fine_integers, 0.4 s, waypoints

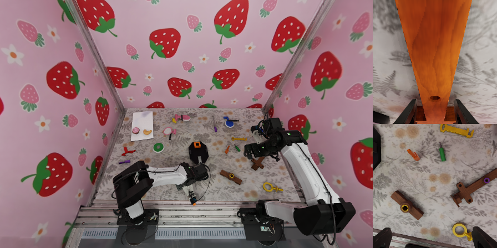R 247 -279 204, 28 9 -96, 19 -98 -4, 96. L 170 84 20, 27 13 -95, -44 90 -1, 47. Camera -118 62 886, 63 0 -78, -1 -100 -1
24665,-27875,20394,-30322,-2787,-4477,9560,16952,8402,2050,-6428,27652,915,4694

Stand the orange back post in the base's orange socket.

24657,-27876,20388,-30322,-2787,-4476,9560,17163,8616,1602,-6628,27653,1140,4593
